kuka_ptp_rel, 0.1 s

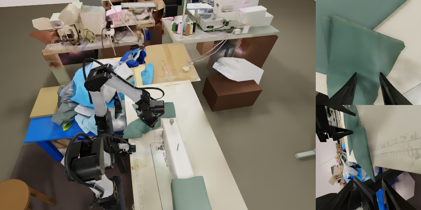R joints 85 90 12 42 25 100, 97 89 25, 48 70 -53, -20 -51 -84, 58. L joints -18 96 52 -42 -5 -50, 276 149 16, 11 7 -99, 53 -85 0, 46. Camera 146 -442 875, 20 64 -75, 96 -29 0

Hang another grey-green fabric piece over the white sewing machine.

R: PTP_REL {A1 -0.49, A2 3.76, A3 0.50, A4 4.21, A5 -0.34, A6 -1.09}
R: GRIP(59.7)
L: PTP_REL {A1 -0.11, A2 0.01, A3 0.01, A4 -0.01, A5 -0.01, A6 -0.11}
L: GRIP(45.3)
